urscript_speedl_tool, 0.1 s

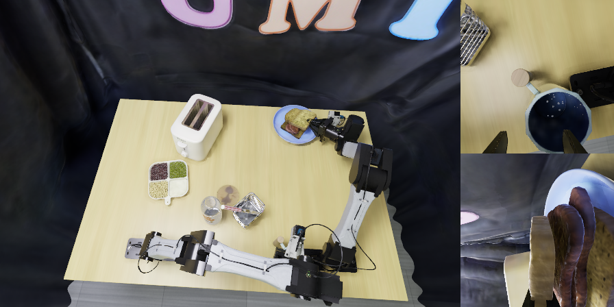R 356 924 634, -74 21 64, 14 98 -17, 9. L 187 851 81, 10 91 41, 97 1 -26, 50. Camera 1002, 1 89 46, 100 -1 0

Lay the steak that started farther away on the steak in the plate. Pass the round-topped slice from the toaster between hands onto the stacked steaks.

speedl(in_tool([0.000, 0.000, 0.000, 0.00, 0.00, 0.00]), a=5) # right
rq_move(234) # right
speedl(in_tool([0.006, 0.002, -0.009, -0.04, -0.01, 0.02]), a=5) # left
rq_move(116) # left
